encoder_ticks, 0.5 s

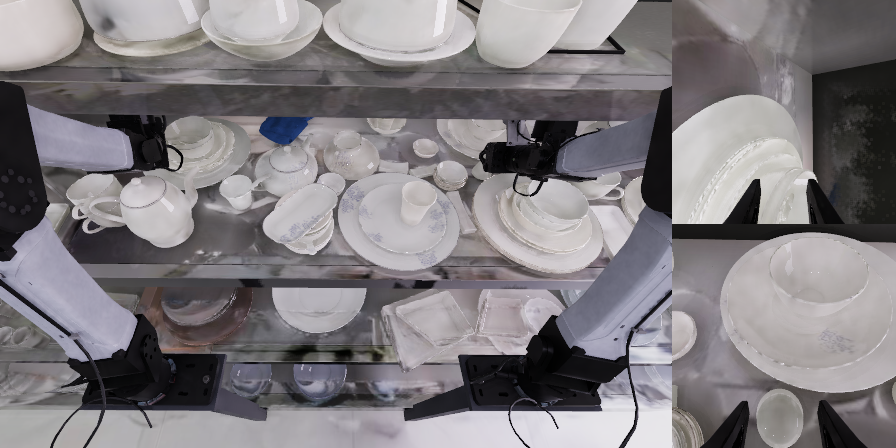R joints -11 109 58 12 -10 -8, 490 -374 66, 78 3 -62, 4 -100 -1, 52. L joints 8 102 55 15 -20 -85, 471 436 119, 74 45 -50, 56 -1 83, 35. Camera -77 21 566, 58 -1 -81, 0 -100 1
1925,3293,2707,2184,1932,1953,52,2144,3211,2673,2219,1824,1083,35

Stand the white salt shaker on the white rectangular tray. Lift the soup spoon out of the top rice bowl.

1927,3293,2706,2180,1932,1950,27,2145,3212,2675,2218,1826,1083,10
